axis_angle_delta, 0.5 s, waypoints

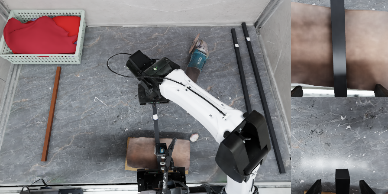R 335 -46 108, 15 0 -99, 6 -100 1, 50. L 87 -60 93, 44 2 -90, 3 -100 -1, 94. Camera 71 -14 781, 37 -1 -93, -2 -100 0

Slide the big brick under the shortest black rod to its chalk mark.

right position: -0.2 -0.3 0.0; rotation: 0.55 -0.82 0.17 0.7; gripper: 0.0
left position: 2.4 -0.4 -2.1; rotation: -0.05 -0.86 0.51 1.2
